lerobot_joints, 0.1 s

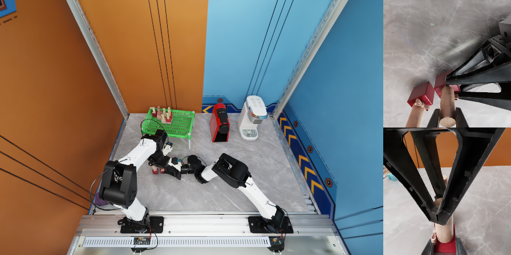R joints 53 145 75 62 -35 -3, 272 222 30, 2 99 -12, 100 -2 -2, 22. L joints -13 93 66 -62 2 13, 273 238 77, 0 -3 -100, -45 -89 3, 17. Camera -124 66 892, 64 0 -77, 0 -100 -1
{"right_j1.pos": 53.1, "right_j2.pos": 144.6, "right_j3.pos": 75.5, "right_j4.pos": 62.0, "right_j5.pos": -35.4, "right_j6.pos": -3.3, "right_grip.pos": 23, "left_j1.pos": -13.2, "left_j2.pos": 92.8, "left_j3.pos": 65.6, "left_j4.pos": -61.7, "left_j5.pos": 1.9, "left_j6.pos": 13.4, "left_grip.pos": 18}

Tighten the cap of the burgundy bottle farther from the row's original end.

{"right_j1.pos": 53.0, "right_j2.pos": 144.7, "right_j3.pos": 75.6, "right_j4.pos": 61.8, "right_j5.pos": -36.3, "right_j6.pos": -3.4, "right_grip.pos": 0, "left_j1.pos": -12.7, "left_j2.pos": 92.3, "left_j3.pos": 65.0, "left_j4.pos": -61.0, "left_j5.pos": 3.2, "left_j6.pos": 18.1, "left_grip.pos": 32}
